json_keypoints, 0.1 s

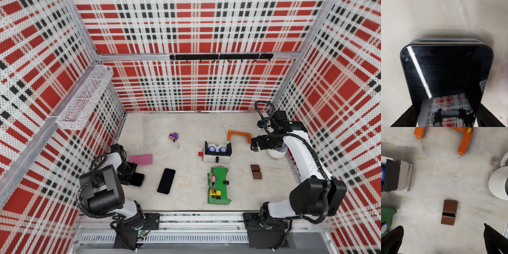R 306 -314 197, 27 4 -96, 15 -99 0, 96. L 210 393 28, 1 0 -100, 98 -21 1, 71. Camera -122 51 885, 63 0 -77, 0 -100 0
{"right": {"points": [274.0, -318.7, 312.2, 297.8, -257.0, 196.5, 314.8, -371.7, 196.9]}, "left": {"points": [209.1, 392.7, 148.0, 254.7, 383.1, 28.4, 165.9, 402.6, 27.6]}}

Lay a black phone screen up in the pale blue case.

{"right": {"points": [274.0, -318.6, 312.3, 297.7, -256.9, 196.5, 314.6, -371.6, 196.9]}, "left": {"points": [210.2, 392.9, 142.1, 250.4, 384.6, 22.7, 173.8, 401.4, 21.5]}}
